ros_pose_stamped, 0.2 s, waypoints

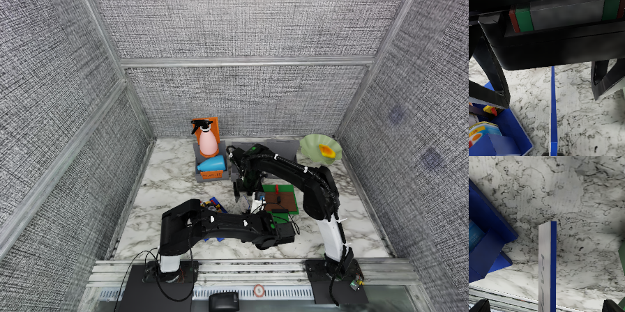R 247 17 115, -23 16 -96, 9 -98 -18, 73. L 187 10 125, 78 19 -60, 0 -95 -30, 3. Camera -156 56 856, 66 1 -75, -1 -100 -2
right_pose: {position: {x: 0.2469, y: 0.0171, z: 0.1151}, orientation: {x: -0.989, y: -0.055, z: 0.110, w: 0.085}}
right_gripper: {position: 0.0735}
left_pose: {position: {x: 0.1869, y: 0.0104, z: 0.1250}, orientation: {x: -0.891, y: 0.067, z: -0.428, w: 0.136}}
left_gripper: {position: 0.0035}

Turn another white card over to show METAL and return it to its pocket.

right_gripper: {position: 0.0740}
left_pose: {position: {x: 0.1870, y: 0.0103, z: 0.1255}, orientation: {x: -0.843, y: 0.297, z: -0.377, w: 0.245}}
left_gripper: {position: 0.0000}
